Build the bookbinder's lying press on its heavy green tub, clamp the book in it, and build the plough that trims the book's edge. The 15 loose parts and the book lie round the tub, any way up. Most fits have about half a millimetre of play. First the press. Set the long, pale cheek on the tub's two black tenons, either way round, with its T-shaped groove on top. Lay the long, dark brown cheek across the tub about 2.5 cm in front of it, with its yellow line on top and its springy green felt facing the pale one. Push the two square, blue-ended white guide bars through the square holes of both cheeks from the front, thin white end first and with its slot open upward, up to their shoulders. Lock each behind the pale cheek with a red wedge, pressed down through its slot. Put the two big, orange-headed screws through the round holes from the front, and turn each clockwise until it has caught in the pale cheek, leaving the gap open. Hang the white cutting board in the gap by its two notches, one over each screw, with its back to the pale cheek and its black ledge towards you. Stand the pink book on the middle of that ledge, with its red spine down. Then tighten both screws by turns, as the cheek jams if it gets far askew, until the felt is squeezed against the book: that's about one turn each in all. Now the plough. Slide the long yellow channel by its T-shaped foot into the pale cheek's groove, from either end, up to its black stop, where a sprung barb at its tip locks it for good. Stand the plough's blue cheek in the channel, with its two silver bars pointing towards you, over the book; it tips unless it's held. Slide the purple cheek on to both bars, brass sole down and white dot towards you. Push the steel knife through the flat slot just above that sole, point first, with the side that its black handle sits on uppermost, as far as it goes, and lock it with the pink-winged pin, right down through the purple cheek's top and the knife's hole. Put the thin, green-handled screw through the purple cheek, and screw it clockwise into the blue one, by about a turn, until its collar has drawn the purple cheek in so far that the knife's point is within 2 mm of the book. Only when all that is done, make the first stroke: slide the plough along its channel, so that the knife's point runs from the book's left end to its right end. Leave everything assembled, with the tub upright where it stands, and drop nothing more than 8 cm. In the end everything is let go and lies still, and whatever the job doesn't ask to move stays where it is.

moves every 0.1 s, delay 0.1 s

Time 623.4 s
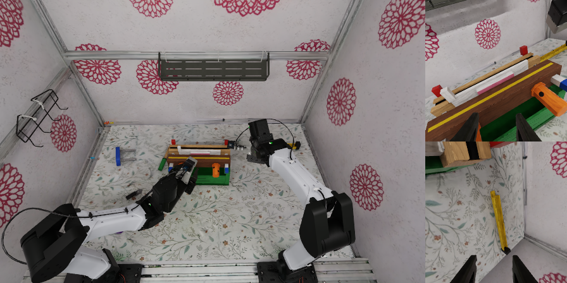C550 R542675388502578562516439577042 L479672366539519590586528457045

R527510498483484505500 L501500502
R525509497484485506500
R527509499485485509500
R525511498486483512500
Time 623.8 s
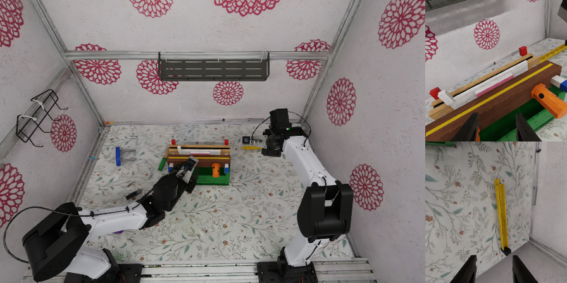C550 R555677392494586551510449586042 L479673366539520590585529457045

R523510499487484513500
R520515503488485514500
R514519507489485516500
R511522510490485517500
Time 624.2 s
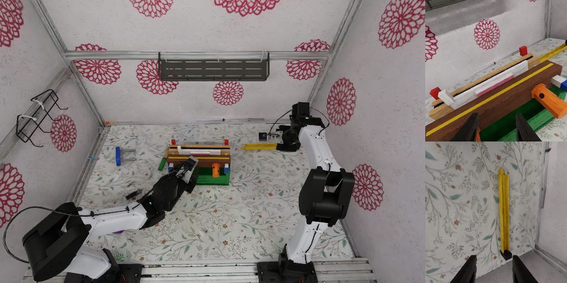C550 R567680397481589542504458590042 L479673367539520590585529457045

R506526512491488516500
R503528513492491515500
R499528515493493514500
R496520509494495512500
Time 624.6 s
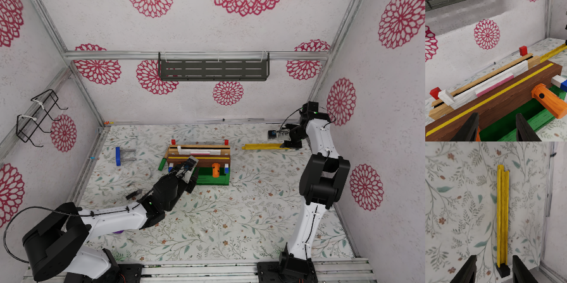C550 R574689406467588536499462592042 L479673367539520590585529457045

R494520509494497510500
R492518507494498509500
R495518510495499508500
R495520506494500508500
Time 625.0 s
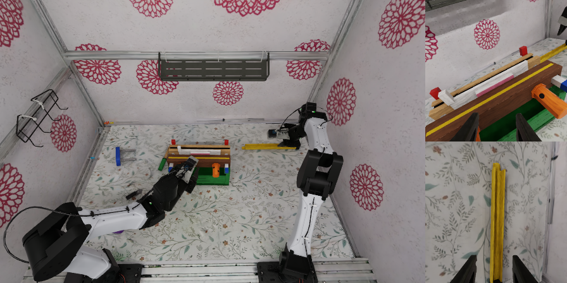C550 R574695413461586534497462593042 L479673367539520590585529457045

R494516500493500507500
R493512498494500506500
R492508498495501506500
R491508498495501505500
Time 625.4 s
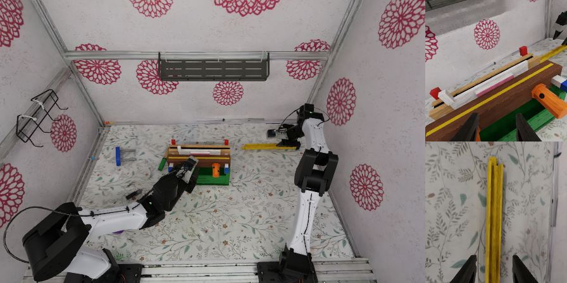C550 R575700417460586533497463593042 L479673367539520590585529457045

R491509498495501505500
R491509499495501505500
R492509499495502505500
R491509500495502505500
